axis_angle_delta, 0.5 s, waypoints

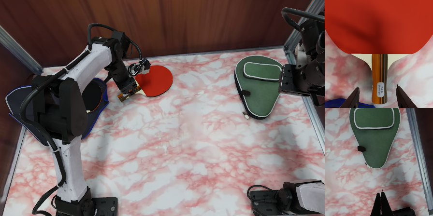R 280 -311 230, 32 -10 -94, -28 -96 1, 0. L 438 185 50, 4 -5 -100, -87 -50 -1, 52. Camera 0 2 729, 44 6 -89, -3 -100 -9

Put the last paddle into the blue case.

right position: 0.0 0.0 0.0; rotation: -0.22 -0.85 0.48 0.1
left position: -0.3 0.0 -3.5; rotation: 0.22 0.78 -0.59 0.7; gripper: 5.2
